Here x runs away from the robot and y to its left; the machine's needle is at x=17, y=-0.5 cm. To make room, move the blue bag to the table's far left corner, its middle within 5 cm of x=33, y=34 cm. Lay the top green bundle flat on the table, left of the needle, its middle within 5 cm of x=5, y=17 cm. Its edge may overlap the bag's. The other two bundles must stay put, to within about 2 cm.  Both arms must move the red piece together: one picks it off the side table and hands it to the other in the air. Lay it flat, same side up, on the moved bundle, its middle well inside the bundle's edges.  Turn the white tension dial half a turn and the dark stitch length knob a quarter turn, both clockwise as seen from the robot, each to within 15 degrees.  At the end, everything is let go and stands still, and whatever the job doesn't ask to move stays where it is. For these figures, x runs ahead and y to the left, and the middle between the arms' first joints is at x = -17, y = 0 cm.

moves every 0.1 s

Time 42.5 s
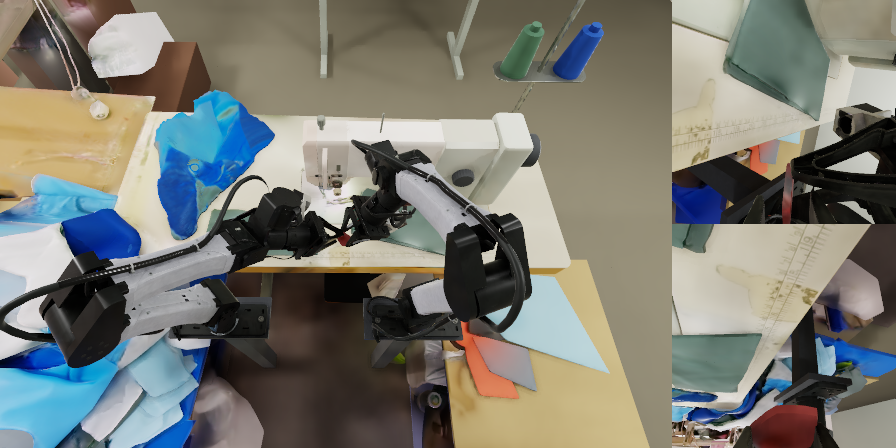C561 R508683346448584483533502406032 L503680347578557527554418519023

hold
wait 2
L500500501500500499495
L501501501500500499495
L500502500500500500492
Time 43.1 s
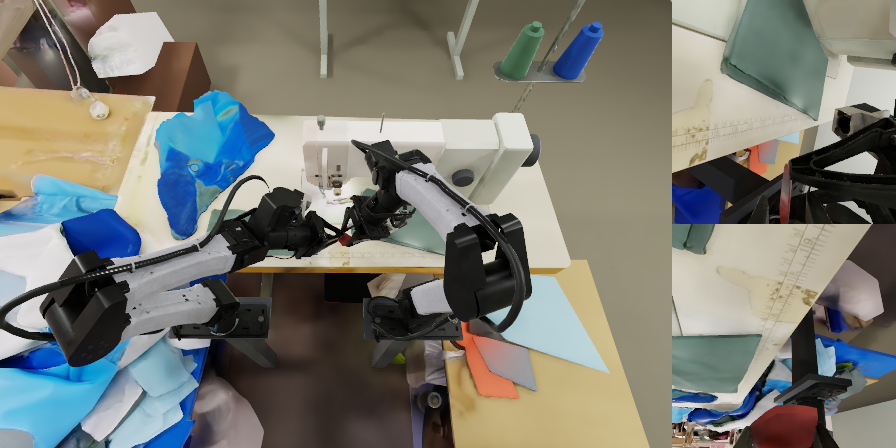C561 R508683346448584484533502406032 L504680347578556527553417518019

L500503499500500500492
L499502499500499500493
L499502500499499501495
L499502500499500501495
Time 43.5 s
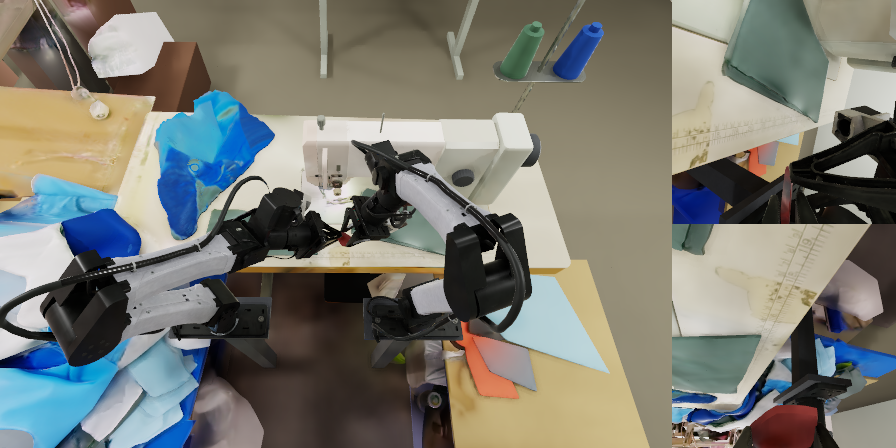C561 R508683346448584483533502406032 L504680347578556528553417519006

L499501499500500500495
L499501499500500500495
hold
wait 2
R499499501500500500519 L499501500500500501506
